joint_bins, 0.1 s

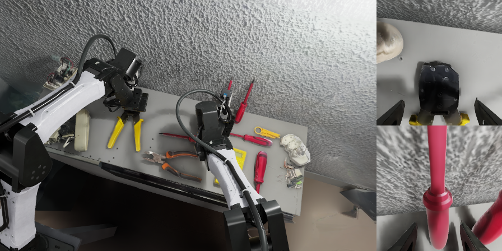R joints 30 138 96 0 30 20, 563 -79 33, 80 -10 -59, -8 -100 5, 53. L joints -11 136 115 -60 -2 -20, 489 225 33, 16 1 -99, 17 -99 2, 86. Camera 216 -70 750, 34 11 -93, 31 -95 0

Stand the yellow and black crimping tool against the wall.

128 128 128 128 128 128 150 128 128 127 129 128 128 232
